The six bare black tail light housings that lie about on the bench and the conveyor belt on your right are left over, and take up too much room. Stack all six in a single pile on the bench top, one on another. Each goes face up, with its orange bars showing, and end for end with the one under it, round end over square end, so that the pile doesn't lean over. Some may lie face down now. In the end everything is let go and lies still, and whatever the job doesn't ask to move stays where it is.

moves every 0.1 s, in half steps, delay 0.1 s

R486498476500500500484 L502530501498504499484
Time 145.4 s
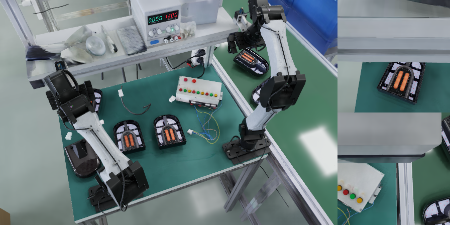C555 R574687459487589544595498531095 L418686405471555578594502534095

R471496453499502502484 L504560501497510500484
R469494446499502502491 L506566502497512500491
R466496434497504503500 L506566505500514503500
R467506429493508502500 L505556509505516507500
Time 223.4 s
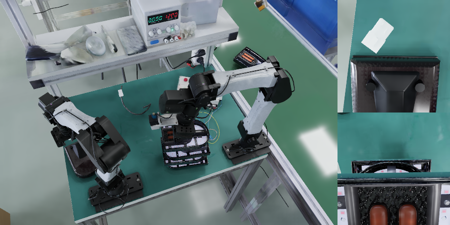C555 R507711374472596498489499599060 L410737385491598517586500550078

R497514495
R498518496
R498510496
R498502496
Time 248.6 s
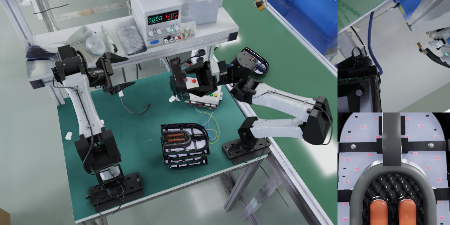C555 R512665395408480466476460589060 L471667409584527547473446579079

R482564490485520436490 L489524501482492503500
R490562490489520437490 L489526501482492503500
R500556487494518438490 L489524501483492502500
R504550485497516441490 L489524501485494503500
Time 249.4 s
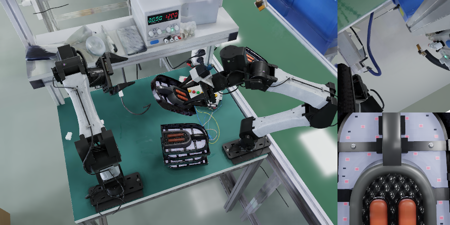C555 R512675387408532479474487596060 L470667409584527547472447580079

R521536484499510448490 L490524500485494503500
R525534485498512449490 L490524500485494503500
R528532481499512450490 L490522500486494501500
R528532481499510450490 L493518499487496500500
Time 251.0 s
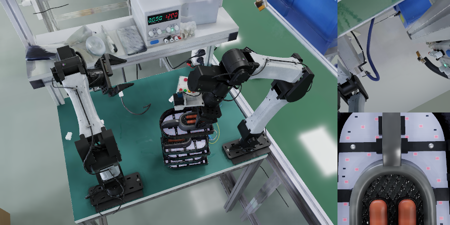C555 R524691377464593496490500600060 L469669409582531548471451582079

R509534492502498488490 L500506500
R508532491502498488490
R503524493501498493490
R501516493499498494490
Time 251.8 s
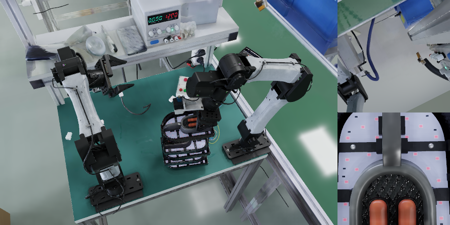C555 R525695377469595498492499600060 L469670409582531548470452582079

R501512493499496494490
R501512493499496494490
R501512493499496494490
R501512493499496494490
R501512493500496497490
R501510493
R501506496
hold
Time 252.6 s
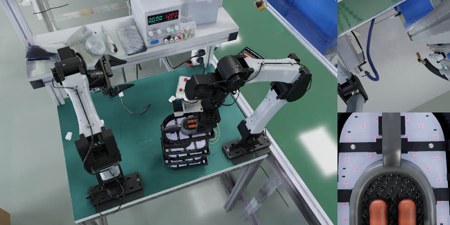C555 R525697376470595498492499600060 L469670409582531548470452582079

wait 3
R501510498
R501518498
R503520500
R503514500
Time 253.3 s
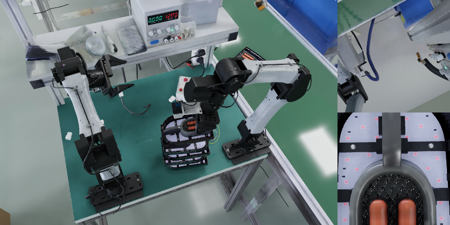C555 R525699376472596499492499600060 L469670409582531548470452582079

R501504498
R501504498
R498506499
R500510500
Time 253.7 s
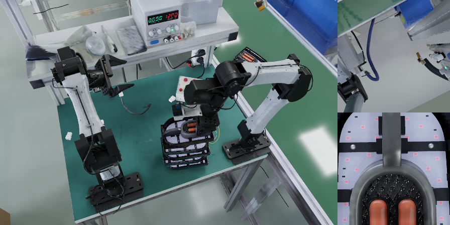C555 R526702376471596499492499600060 L469670409582531548470452582079

R501506498
hold
R501496498
R501496498
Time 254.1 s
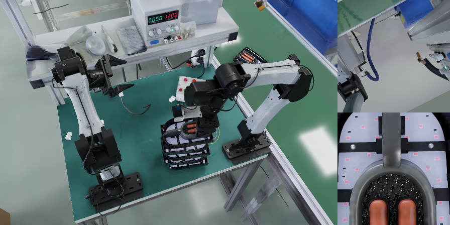C555 R526704376471596499492499600060 L469670409582531548470452582079

R501496498
R503496500
R503496500
R503496500
R503496500
R503496500
R503496500
R503496500
hold
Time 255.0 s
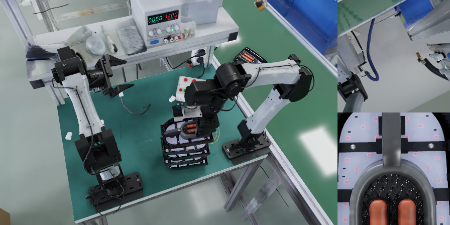C555 R526703376470595498492499600060 L469670409582531548470452582079

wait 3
R500506500
R500512500
R500512500498498499517
R498506499500498500517
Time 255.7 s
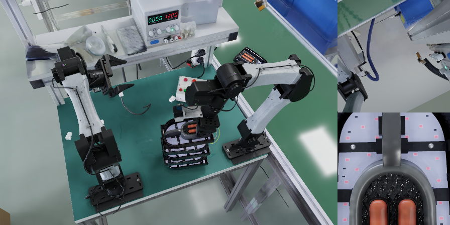C555 R526704376470595498491499600061 L469670409582531548470452582079

R498504499498500499515
R502506501
R503508503
R503508503
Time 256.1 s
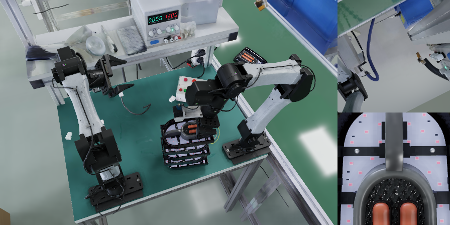C555 R525704376468595497490500600076 L469670409582531548470452582079

R504474501
R505438504
R508418532500506500500
R516426562500510500500
R539472586500514490500
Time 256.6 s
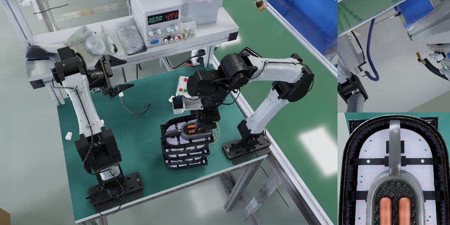C555 R523692377462593496492501600076 L469670409582531548470452582079

R550502587499514486500
R555516578499510486500
R543518548497502487500
R542522544494502488500
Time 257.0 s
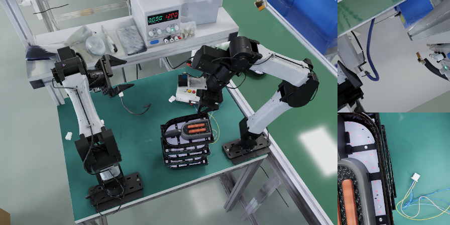C555 R528689393462593501505501600076 L469670409582531548470452582079

R539528550494504488500
R547532566492510488500
R539524544493504489500
R538528536492502491500
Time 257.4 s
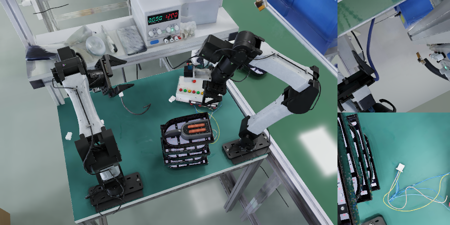C555 R534692404465593503513502599076 L469670409582531548470452582079

R539536537492500491500
R547546553491508492500
R532534536494504495500
R528536533494500498500
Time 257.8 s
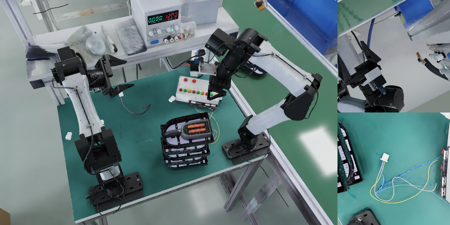C555 R541696413468595504521503598076 L469670409582531548470452582079

R528540535494500498500
R538550552493506497500
R525538536494502498500
R522540533494500501500
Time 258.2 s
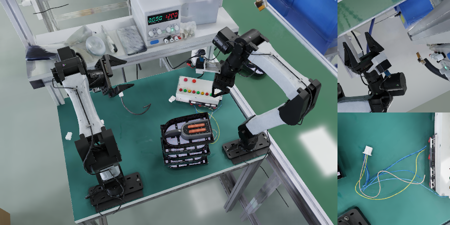C555 R547702420469595505527503596076 L469670409582531548470452582079

R527546537493502502500
R538556549492506501500
R526542534492502501500
R522542533493500502500
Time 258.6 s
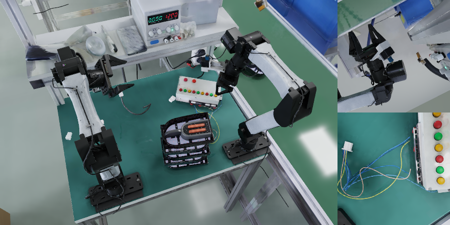C555 R553709428469595507533503594076 L469670409582531548470452582079

R527548537493502502500
R539558544490506502500
R528546533490502502500
R526544534492502504500
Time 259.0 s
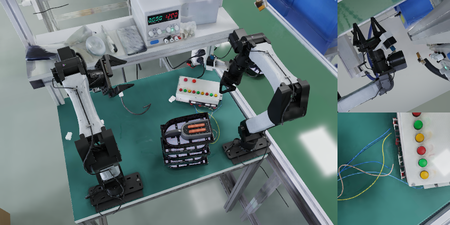C555 R559715435470595508537504593076 L469670409582531548470452582079

R529546537493502505500
R538556542492506507500
R527546530491504505500
R526544531492502507500
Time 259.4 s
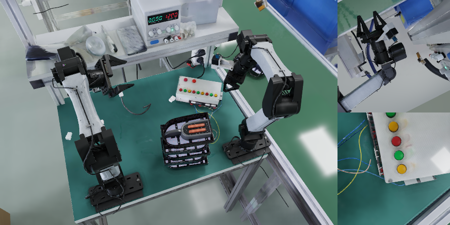C555 R565721442470595510541503591076 L469670409582531548470452582079

R530544540494504508500
R539554544492506509500
R529546531491504508500
R526540534494504508500
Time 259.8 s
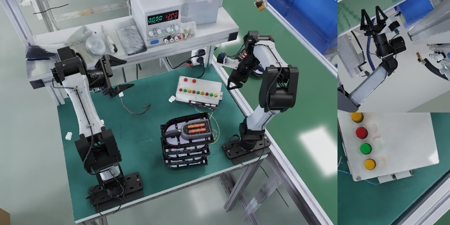C555 R571727450469594512545503589076 L469670409582531548470452582079

R528536541495506509500
R535542552494508511500
R527532540494506511500
R524516550498506512500
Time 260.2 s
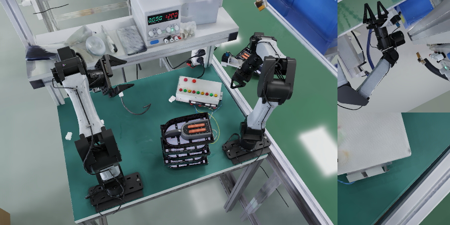C555 R577734457468594513549504587076 L469670409582531548470452582079

R526506560500508513500
R535508575500510513500
R525512551496508512500
R522510546497508513500
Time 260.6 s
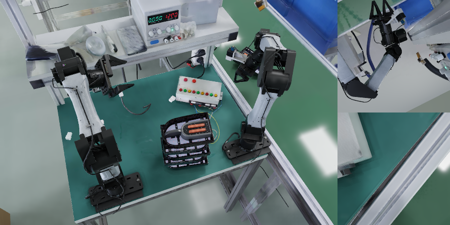C555 R583735468467593518553503585076 L469670409582531548470452582079

R524506550497510513500
R533506568499512514500
R524510550496510515500
R523512547496510515500
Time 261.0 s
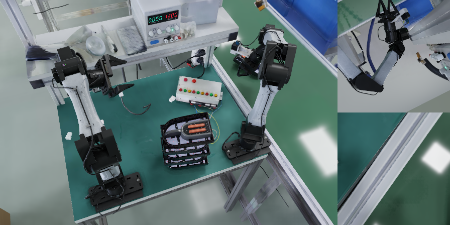C555 R590735480466591523557501582076 L469670409582531548470452582079

R522512549495510516500
R532510565496514517500
R523514545495512516500
R522516543495512516500
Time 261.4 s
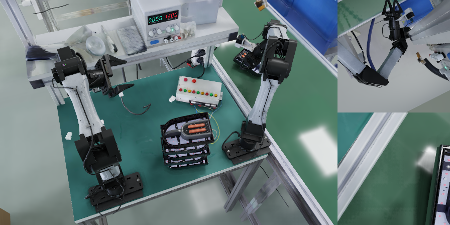C555 R595735489465589527560499580076 L469670409582531548470452582079

R522512549496512517500
R529510562499514517500
R523516545495514516500
R518520532495512516500
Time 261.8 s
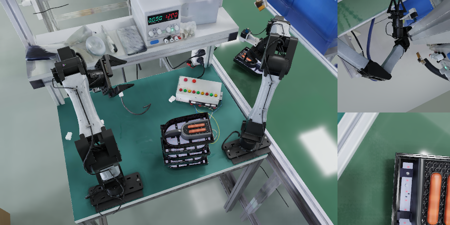C555 R600735499464587532563497578076 L469670409582531548470452582079

R512520530495510516500
R512520530496510515500
R511522527494510513500
R509522520493508515500
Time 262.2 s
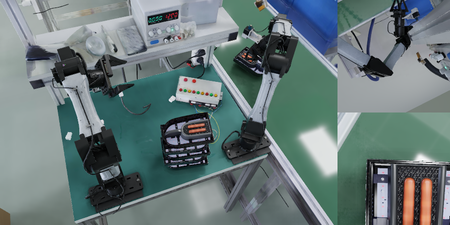C555 R603735505463586536565496576076 L469670409582531548470452582079

R507522516493508515500
R507522511493508515500
R505524509491508514500
R504522511493508512500
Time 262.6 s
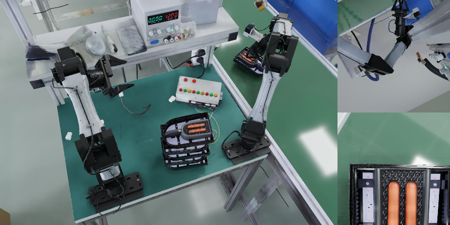C555 R605735508463585538567496574076 L469670409582531548470452582079

R506522512493506512500
R503522505491506514500
R502522501491506514500
R498524493490506512500
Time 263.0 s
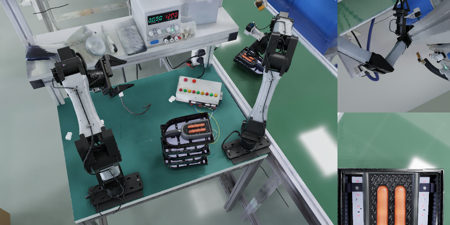C555 R606735511463584540568495574076 L469670409582531548470452582079

R495524493490504512500
R495524493490504512500
R495524493488504511500
R495524493488504511500
R496524492488504511500
R496526492488504511500
R495526491488504511500
R495526491488504511500
R495526491488504511500
R495526491488504511500
R495526491488504511500
R496524492488504511500
R498516493492502509500
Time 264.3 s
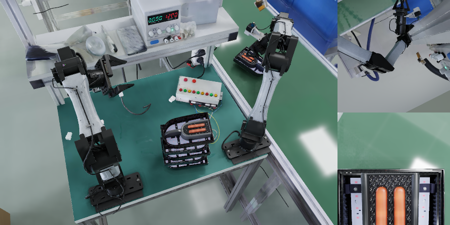C555 R606737511462584539568497573076 L469670409582531548470452582079

R498504496496502505500
R498496499
R498494499
R498494499
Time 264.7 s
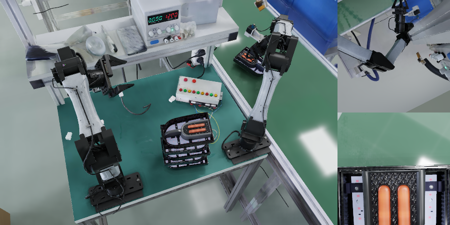C555 R606739511460584537569501572076 L469670409582531548470452582079

R498494499
R498494499
R498494499
R498496499
R498494499
R500494500
R500496500
R498506506504498501500
R494518511508496499500
R494528511508496499500
R494536508506496499500
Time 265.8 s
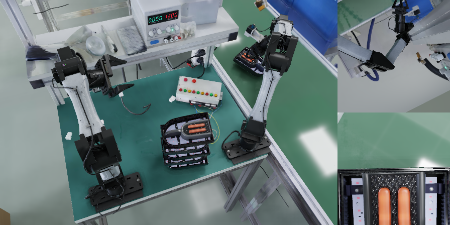C555 R605740511459583538569501572076 L469670409582531548470452582079

R497530507
R495528509
R495532506
R495536503
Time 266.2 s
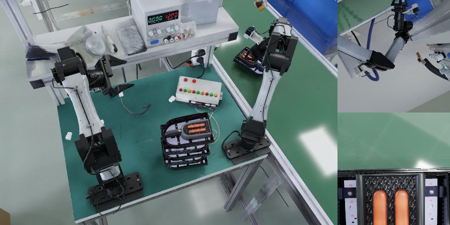C555 R606742512460582540569499572076 L469670409582531548470452582079

R493538502
R493536499
R493528499
R493522499
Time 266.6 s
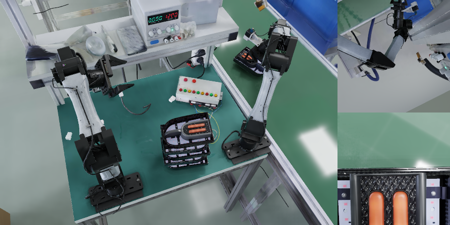C555 R606745512460582540569499572076 L469670409582531548470452582079

R493520499
R491520498
R491520498
R491520498
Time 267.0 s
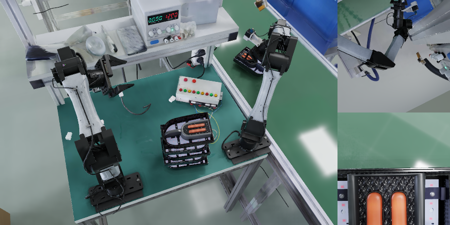C555 R606745512460582540569498572076 L469670409582531548470452582079

R491520495
R493520497
R493520497
R491520495
R491520498
R493520497
R493520497
R493518497
R493518497
R487524497
R484528497
R481532498
R481530498
R484524500
R490522500
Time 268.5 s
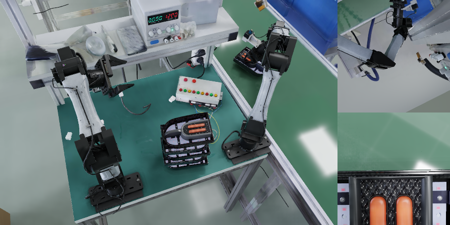C555 R604747512460582540569498573076 L469670409582531548470452582079

R491518498
R491520498
R491518498
R491520498
R490520497
R490520497
R491518498
R490520497
R491518495
R491518495
R491520495
R490520497
R490522497
R490522497497498500460
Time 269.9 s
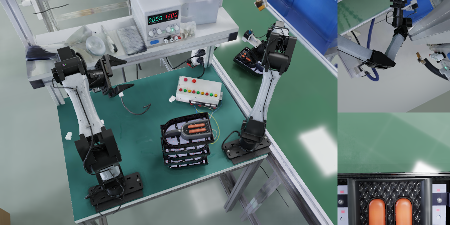C555 R605747513460582541569498572076 L469670409582531548470452582079

R490522497497498500460
R493522497496498499460
R493522497496498499460
R494522498496500499460
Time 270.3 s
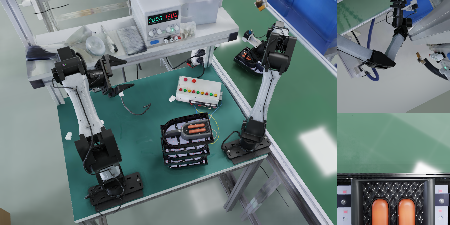C555 R604747513459582540569498573060 L469670409582531548470452582079

R492490507503498500490
R492456516510498500490
R485434477507492498490
R480412440505488497490
R474404415505486497490
R476398406509484495490
